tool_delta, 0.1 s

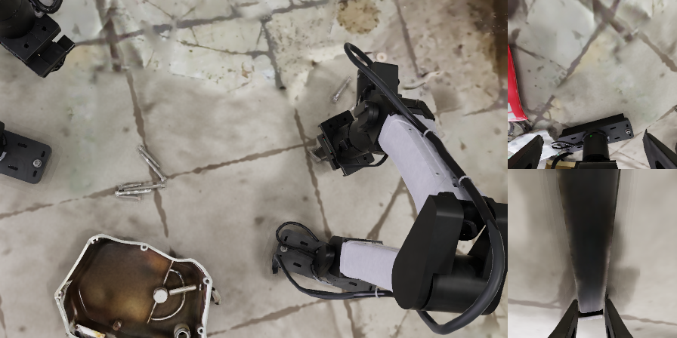R 293 857 127, -12 99 -6, 47 0 -88, 22. L -195 711 254, 1 100 1, 78 0 -63, 91. Camera 874, 18 98 11, 98 -18 0

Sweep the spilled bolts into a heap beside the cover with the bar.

R500489498498497485478 L500500500500500500501
